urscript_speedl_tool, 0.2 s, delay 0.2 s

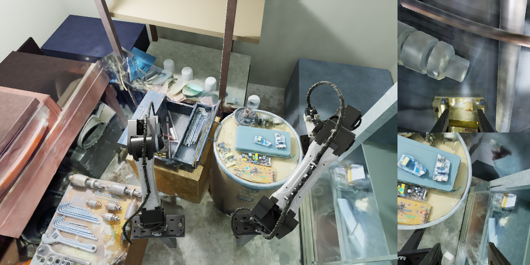R 373 698 385, 20 89 42, 97 -24 6, 48. L -213 1106 570, 0 100 6, 100 0 3, 29. Camera 1135, -1 85 53, 100 1 0

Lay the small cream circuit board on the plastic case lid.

speedl(in_tool([0.000, 0.000, 0.000, 0.00, 0.00, 0.00]), a=5) # right
rq_move(124) # right
speedl(in_tool([0.019, 0.012, -0.090, 0.03, 0.02, 0.02]), a=5) # left
rq_move(190) # left
